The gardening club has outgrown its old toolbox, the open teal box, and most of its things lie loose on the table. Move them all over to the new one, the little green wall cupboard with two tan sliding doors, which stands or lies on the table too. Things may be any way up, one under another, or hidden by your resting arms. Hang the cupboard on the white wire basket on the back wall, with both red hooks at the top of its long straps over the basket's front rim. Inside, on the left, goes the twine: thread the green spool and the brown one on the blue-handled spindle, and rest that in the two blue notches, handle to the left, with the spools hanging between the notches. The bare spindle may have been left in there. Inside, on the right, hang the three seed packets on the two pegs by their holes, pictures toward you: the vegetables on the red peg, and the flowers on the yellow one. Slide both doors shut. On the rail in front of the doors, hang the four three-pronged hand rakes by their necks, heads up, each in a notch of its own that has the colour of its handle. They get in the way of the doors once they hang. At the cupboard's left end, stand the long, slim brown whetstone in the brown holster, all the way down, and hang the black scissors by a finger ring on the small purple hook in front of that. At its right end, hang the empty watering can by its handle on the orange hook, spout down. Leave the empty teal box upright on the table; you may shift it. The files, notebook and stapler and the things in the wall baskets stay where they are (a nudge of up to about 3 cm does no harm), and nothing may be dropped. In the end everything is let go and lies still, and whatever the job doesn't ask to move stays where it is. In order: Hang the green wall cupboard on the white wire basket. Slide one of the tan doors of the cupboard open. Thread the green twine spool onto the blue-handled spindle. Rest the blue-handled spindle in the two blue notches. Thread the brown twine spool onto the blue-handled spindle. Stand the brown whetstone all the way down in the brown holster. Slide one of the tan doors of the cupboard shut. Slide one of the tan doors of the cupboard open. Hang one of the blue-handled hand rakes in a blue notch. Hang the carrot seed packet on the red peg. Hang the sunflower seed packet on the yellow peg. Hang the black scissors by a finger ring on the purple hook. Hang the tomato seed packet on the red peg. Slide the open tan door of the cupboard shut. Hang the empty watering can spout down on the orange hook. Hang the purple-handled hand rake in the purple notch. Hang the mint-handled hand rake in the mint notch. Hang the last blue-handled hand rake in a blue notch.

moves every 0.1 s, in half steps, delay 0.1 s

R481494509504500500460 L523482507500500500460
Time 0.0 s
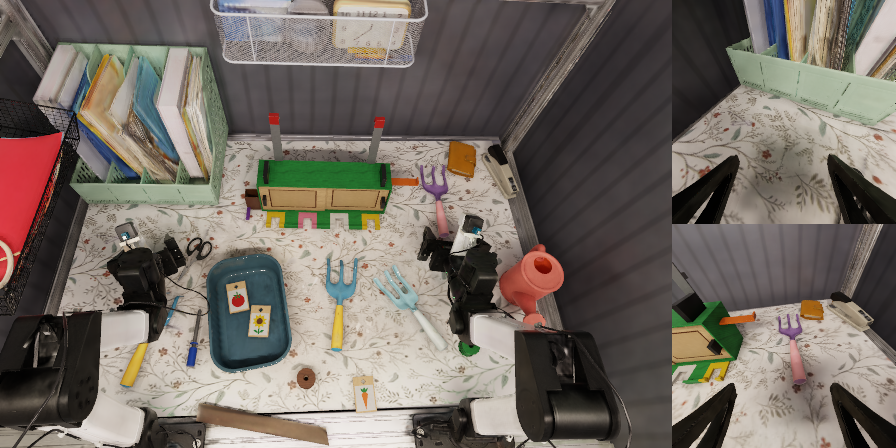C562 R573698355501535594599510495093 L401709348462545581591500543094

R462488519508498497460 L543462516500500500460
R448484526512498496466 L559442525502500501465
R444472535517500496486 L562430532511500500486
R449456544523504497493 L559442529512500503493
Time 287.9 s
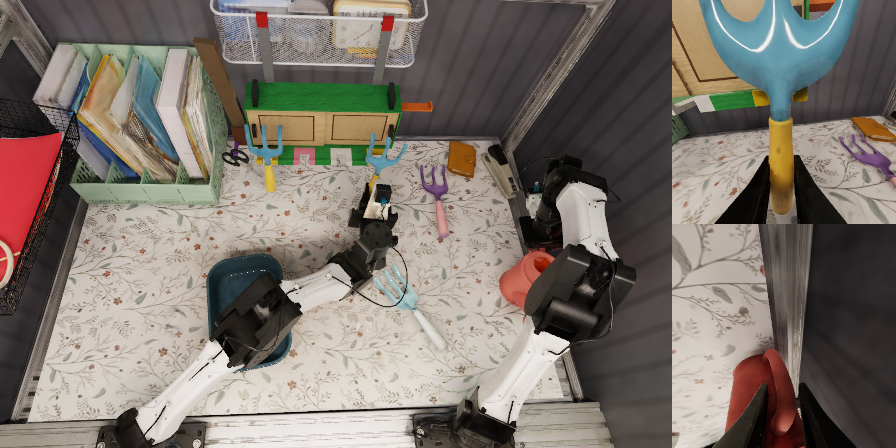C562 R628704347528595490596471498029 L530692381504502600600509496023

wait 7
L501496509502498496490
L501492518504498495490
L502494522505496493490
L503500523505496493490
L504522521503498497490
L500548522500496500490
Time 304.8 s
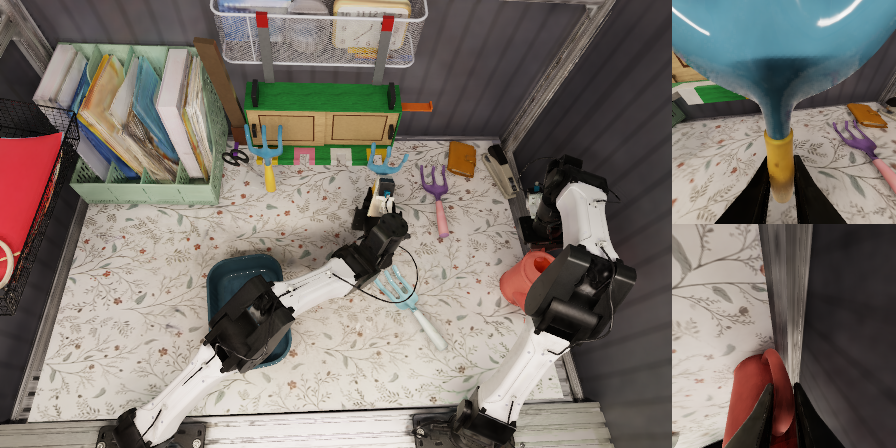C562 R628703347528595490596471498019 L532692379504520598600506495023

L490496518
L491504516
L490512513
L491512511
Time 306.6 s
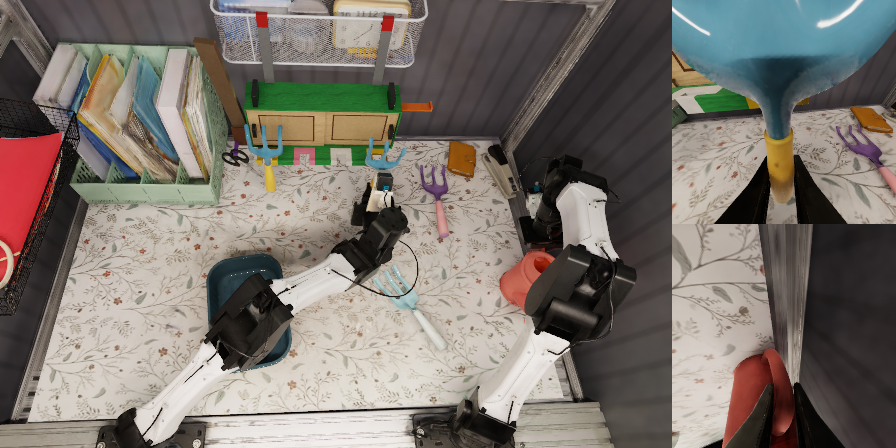C562 R628703347528595490596471498019 L531692381502520598600505496023

R476428516517496496490 L486520429457496495490
R459428520531494493490 L483502415451494493490
R437432526542492494490 L482482412451494488490
R429440540551490493490 L480478412452494486490
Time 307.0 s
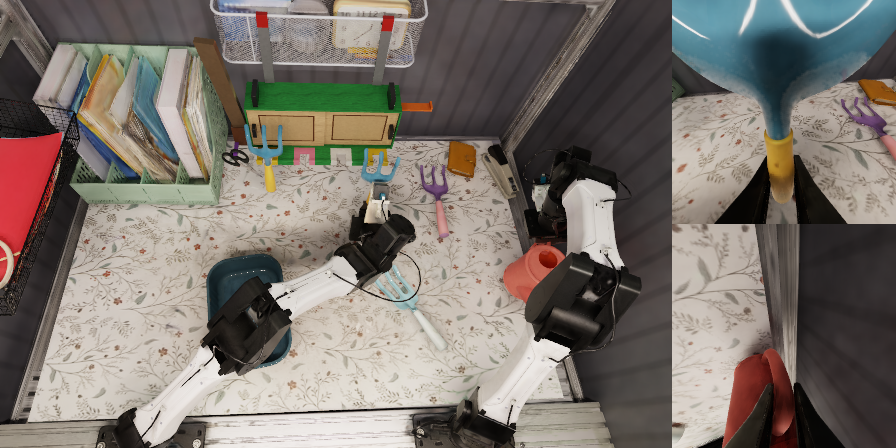C562 R626693348531595498595469497019 L529701372499541591600506498023

R432450554556492491490 L477482415449492487490
R438458561558494492490 L476488412449492487490
R441458564558494492490 L477488408448492489490
R442452567560494490490 L475488403446492488490
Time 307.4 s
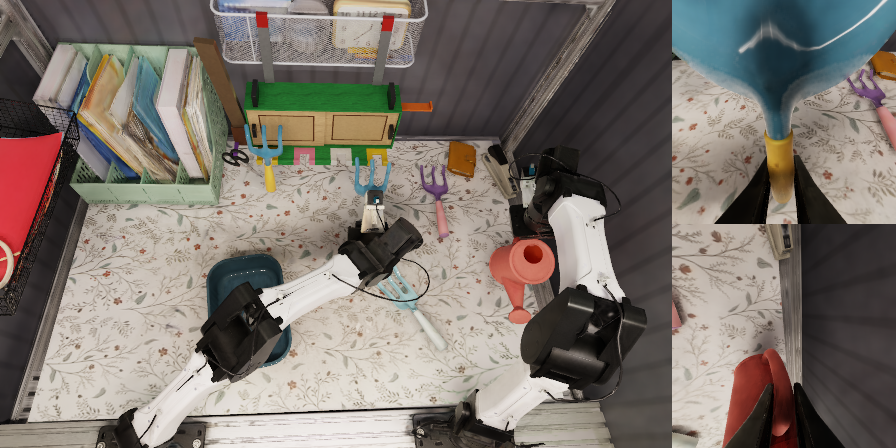C562 R614685350535591521594466495019 L527704361498562579600501501023

R444446568563494489490 L477484404446494488490
R442442567565494490490 L475482403446494488490
R446436568567496489490 L473480402446492488490
R447432569567496489490 L475480403446492488490
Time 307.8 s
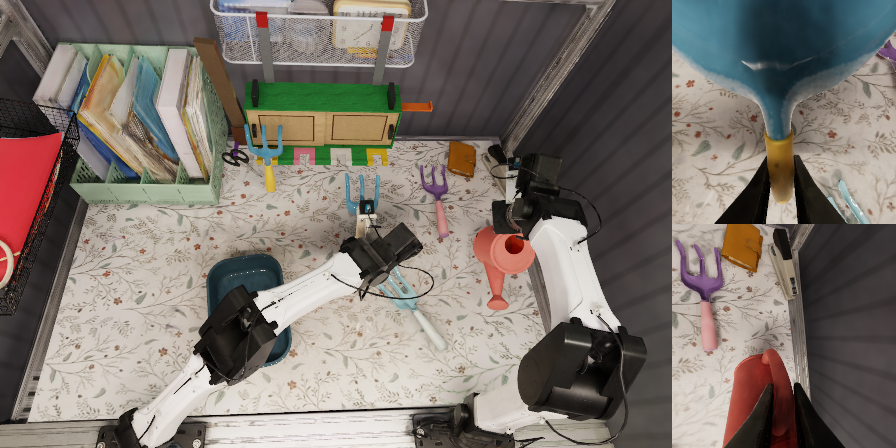C562 R604680356536582545593464492019 L524709349498580560600499505023

R448428567568498487490 L475480403446492488490
R448424567568498487490 L475480403446492488490
R447420565570498488490 L473478402446492488490
R448416563571498491490 L473476402446492488490
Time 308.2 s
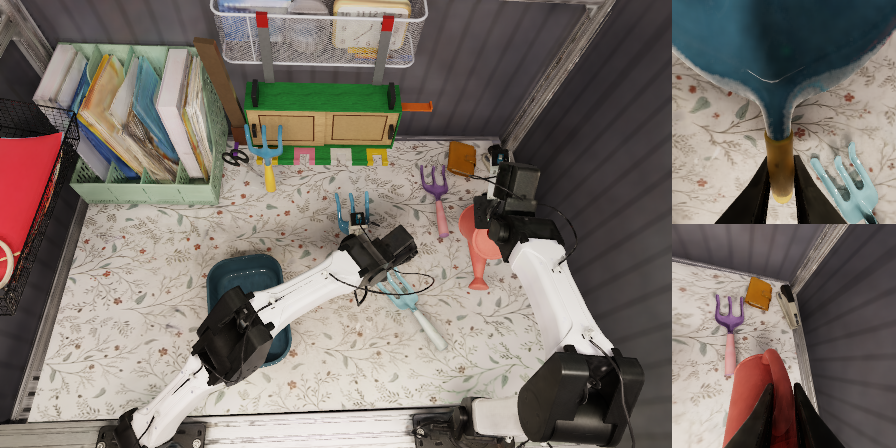C562 R595674361536568563592462488019 L522712338499592540600497509023

R449410561573500491490 L474478400446494488490
R448406558575500492490 L471484397445494492490
R446400556575500492490 L467490397444494494490
R446398551576498490490 L465490397442492493490
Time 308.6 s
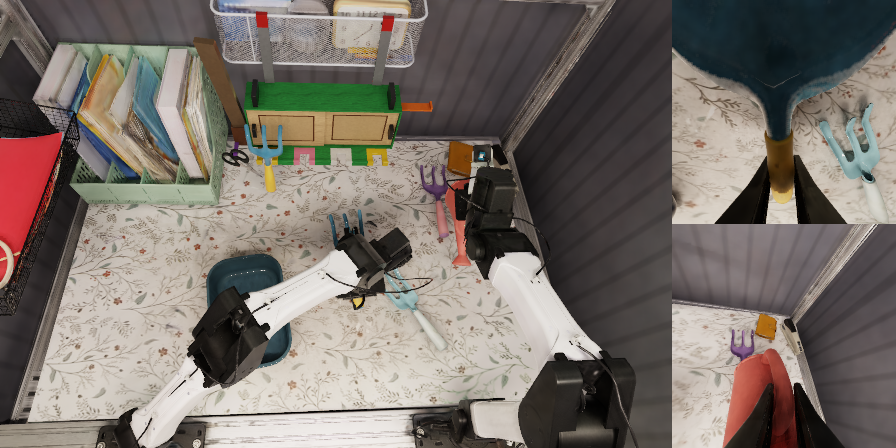C562 R586668368536548580591462483019 L521714326504599517599494513023

R445396553576498490490 L464492398444492494490
R445400555576498490490 L467488402445492492490
R456424570561500495490 L476494423457494493490
R470442583547502496490 L480502440467496495490
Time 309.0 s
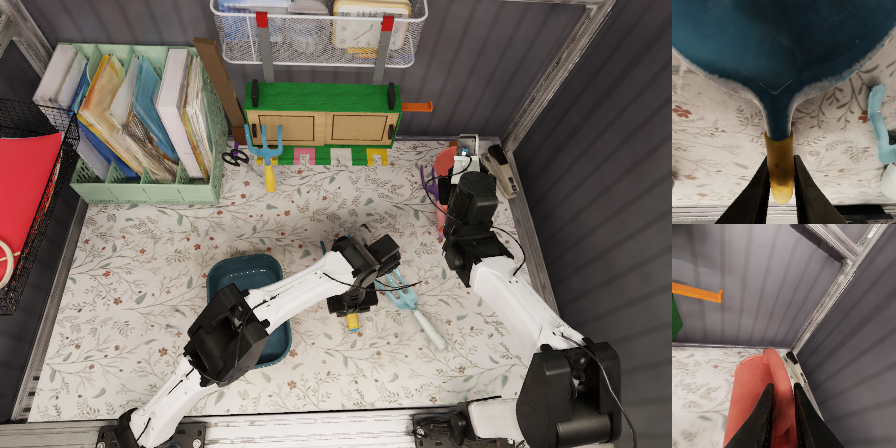C562 R575657376533518593590464475019 L517719313506599489598496518023

R482448579535502499490 L484502456478496495490
R485440578530502500490 L489494469484496496490
R487442568527502503490 L492486482491498496490
R486454564523502503490 L493482486493498497490
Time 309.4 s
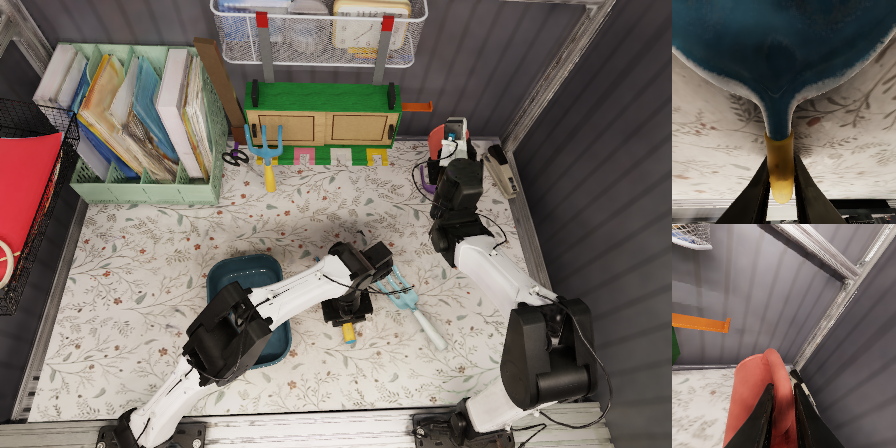C562 R572654388533508594589465472019 L516723308507598480598497520023

R487472553516502502490 L489484485494498500490
R486482544513502501490 L486486486494498500490
R485482537511502500490 L485486485493498501490
R482484532511502500490 L485486483493500501490
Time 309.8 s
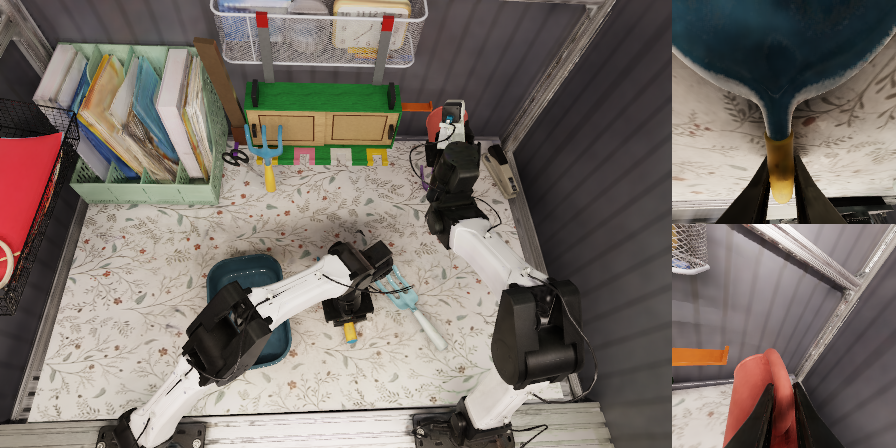C562 R571651395534504594589466470018 L517723308509597479598495520023

R482486527508500501490 L485488483495500502490
R480490526508500501490 L485488483495500502490
R482494527508500501490 L485488483495500502490
R482494527508500501490 L486490486495500502490
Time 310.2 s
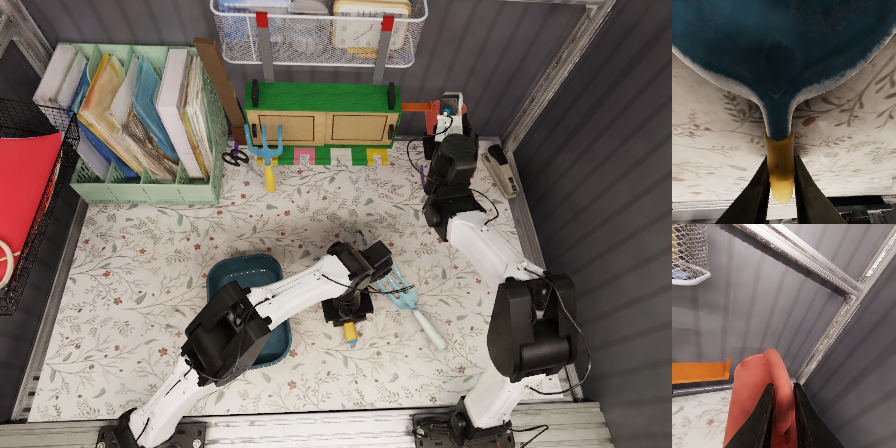C562 R570649398534503594589467469018 L517723308510597479598495521023

R484496524506500500490 L488490488
R486494518506502500490 L491490490
R488494514508502501490 L492490492
R488494512508502501490 L495490496
